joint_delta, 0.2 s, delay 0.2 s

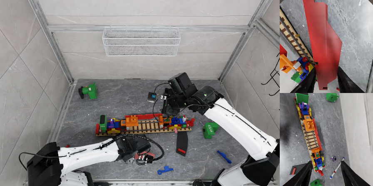R joints 41 89 95 -57 2 -47, 311 -50 297, 50 38 -78, 86 -16 47, 64. L joints -63 77 47 -51 -19 46, 161 111 92, 36 0 -93, -89 30 -34, 47. Camera -120 65 888, 64 -1 -77, 0 -100 1

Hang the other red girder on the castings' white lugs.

R444543563394336515501 L471491545541363529489
